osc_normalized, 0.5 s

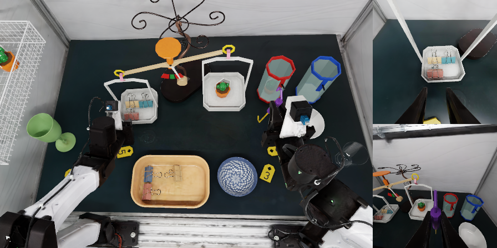R 288 -173 320, 99 11 -9, 11 -99 -1, 14. L 347 268 93, 80 -2 -61, -2 -100 2, 32. Camera 9 0 876, 39 7 -92, 2 -100 -7

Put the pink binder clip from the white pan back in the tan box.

[0.000, 0.000, 0.000, 0.000, 0.000, 0.000, 1.00, 0.002, -0.001, -0.001, 0.001, 0.007, -0.003, 0.27]
